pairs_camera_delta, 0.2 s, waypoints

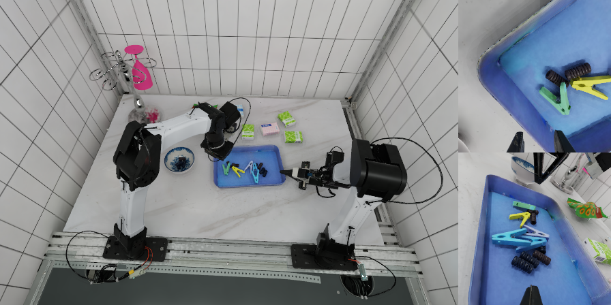R 204 75 899, -93 -14 33, 19 -97 12, 0. L -36 16 906, 8 50 86, 86 41 -31, 26. Camera 833, -1 -57 -82

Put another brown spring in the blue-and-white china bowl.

R: position x=+2 y=+6 z=+9 rotation rx=-1.6 ry=+2.6 rz=-0.6 | L: position x=+48 y=-4 z=+4 rotation rx=+2.1 ry=+1.7 rz=+1.3 grip=-1
